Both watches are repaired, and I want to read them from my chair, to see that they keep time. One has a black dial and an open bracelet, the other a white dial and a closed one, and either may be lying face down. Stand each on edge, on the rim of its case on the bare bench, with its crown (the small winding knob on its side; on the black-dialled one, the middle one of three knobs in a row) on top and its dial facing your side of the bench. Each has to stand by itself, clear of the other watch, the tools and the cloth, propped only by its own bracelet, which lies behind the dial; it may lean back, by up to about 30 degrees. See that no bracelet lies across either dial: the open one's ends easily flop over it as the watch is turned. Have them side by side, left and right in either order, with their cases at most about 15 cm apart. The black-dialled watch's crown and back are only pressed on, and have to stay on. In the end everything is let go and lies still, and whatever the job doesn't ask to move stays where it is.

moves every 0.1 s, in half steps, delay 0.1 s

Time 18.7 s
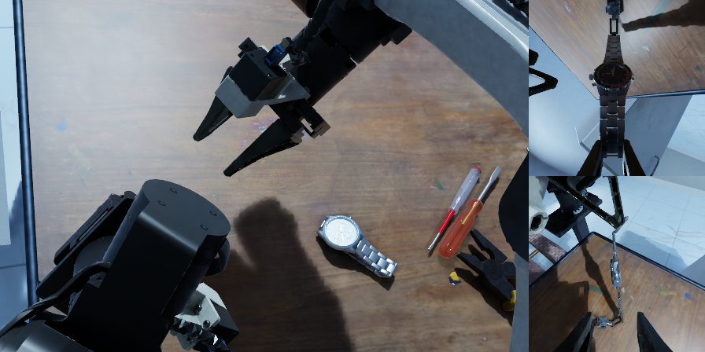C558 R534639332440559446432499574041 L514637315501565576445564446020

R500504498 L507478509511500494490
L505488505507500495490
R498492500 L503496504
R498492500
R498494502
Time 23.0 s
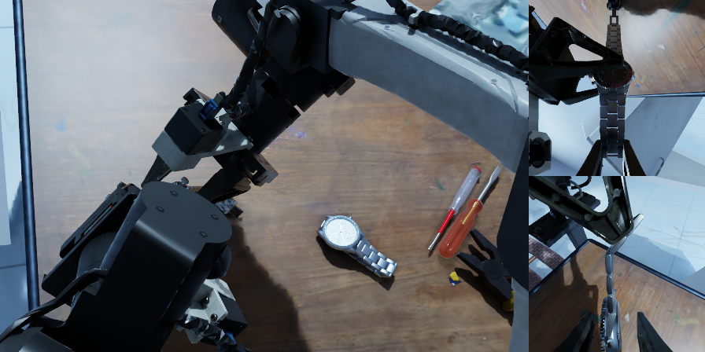C558 R524647322441559445433501574041 L515634316503560580447569450020

hold
R500500500500500500469
R500500500500500500469
R500500500500500500484
hold
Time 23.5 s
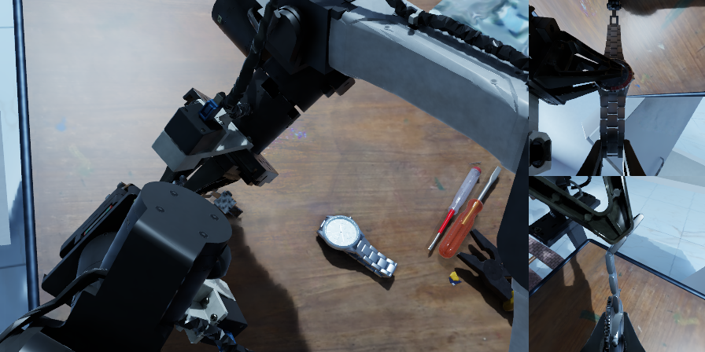C558 R524647322441559445433501574013 L515634316503560580447569450020

hold
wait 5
R502500498495504497500
R505498493491510493500
R508496487484522484500
R510494483477530479500
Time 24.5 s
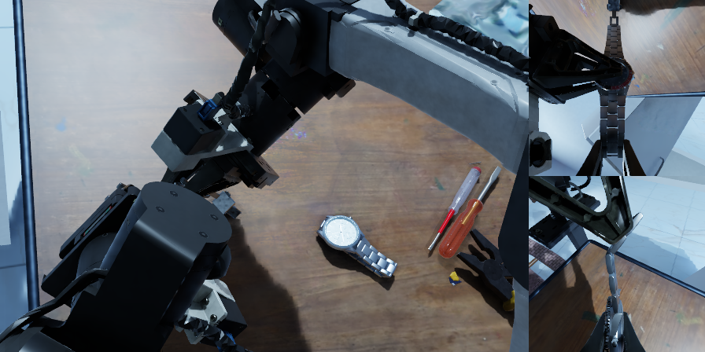C558 R525648322440558445435505576013 L515634316503560580447569450020

R510490483474536475500
R506488483472540474500
R504488483472542474500
R502488486472542474500
R497492496481530480500
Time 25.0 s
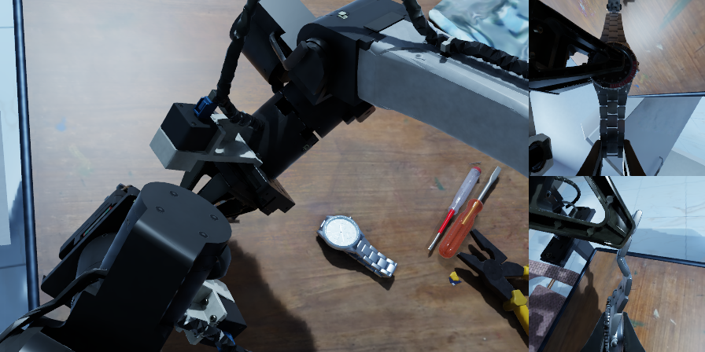C558 R527646316438559448455527585013 L515634316503561579447568450020

R496492501483528482500
R496492501483528482500
R499492496486528484500
R497488492483530480500
R495488493481534478500
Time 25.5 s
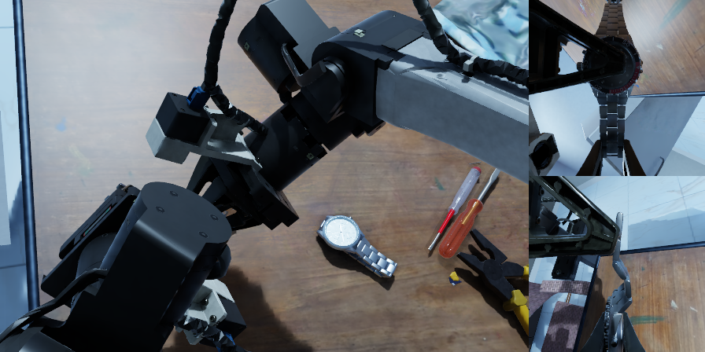C558 R528645314437560451474543586013 L515634316503561580447568450020

R494492499486528484500
R497498505492518489500
R495502511499510494500
R496502513502506498500
R495502511
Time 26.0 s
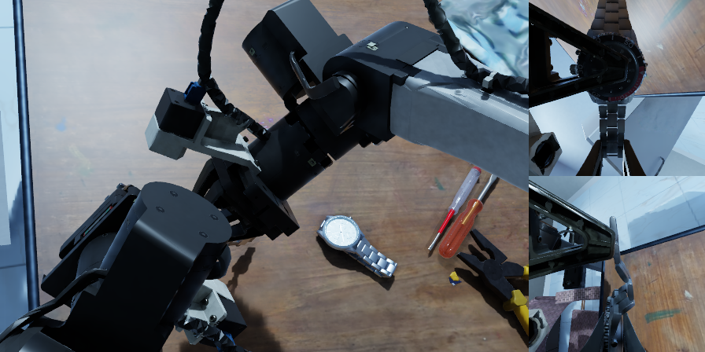C558 R528643312436561453489553584013 L515634316503560580447568450020

R495502511
R495502511506500501500
R497502508506500501500
R497502508506500501500
R499502506
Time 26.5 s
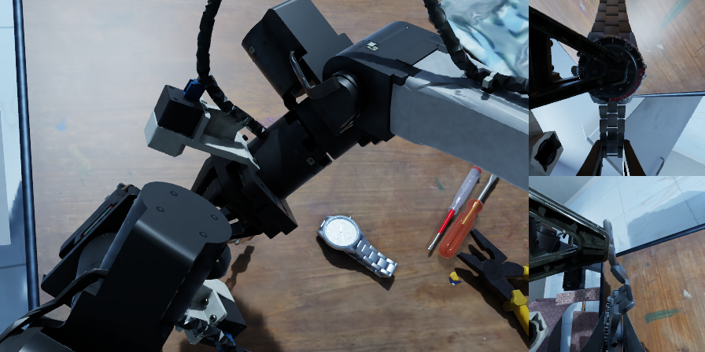C558 R527643312436561454491553584013 L515634316503560580447568450020

R499502506
R501502504
hold
hold
hold
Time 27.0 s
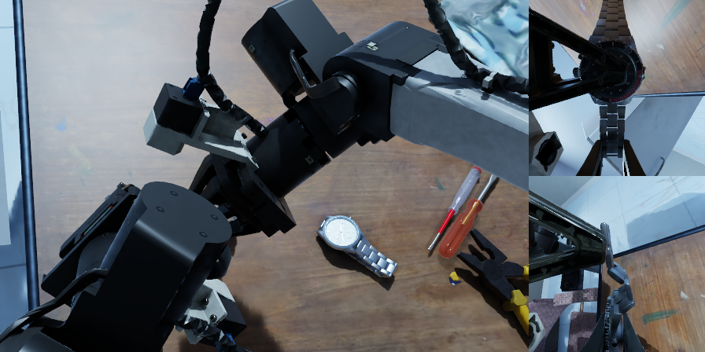C558 R527643313435561455491552585013 L515634316503560580447568450020

hold
hold
hold
hold
hold
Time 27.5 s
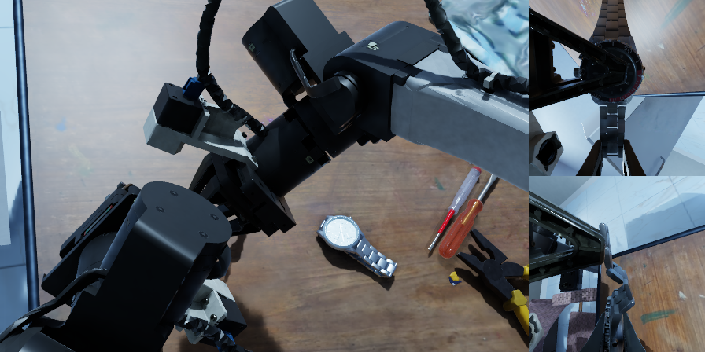C558 R527643313435562456491551585013 L515634316503560580447569450020

hold
hold
hold
hold
hold
